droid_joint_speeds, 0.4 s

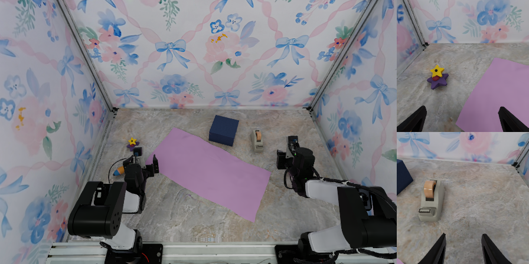R joints 2 85 26 31 3 -2, 391 -301 98, 89 -3 -46, 0 -100 7, 44. L joints -1 88 12 61 -6 1, 360 318 92, 96 9 -27, 8 -100 -4, 92. Camera -123 75 874, 63 0 -78, 1 -100 0

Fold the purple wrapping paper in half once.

[0.28, 0.10, 0.56, -0.83, -0.13, -0.30, 0.67, 0.11, -0.34, 0.08, -0.41, 0.10, 0.03, 0.00]
